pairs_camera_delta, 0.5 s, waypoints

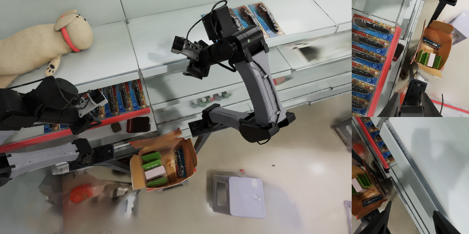R 44 -190 604, -54 -1 84, 26 -95 15, 62. L -284 8 588, 35 12 93, 58 75 -31, 30. Camera 816, 0 -39 -92

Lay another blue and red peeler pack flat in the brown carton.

R: position x=+108 y=-133 z=+9 rotation rx=+1.0 ry=+11.6 rz=+32.3 grip=+1 | L: position x=+0 y=+0 z=+0 grip=-1
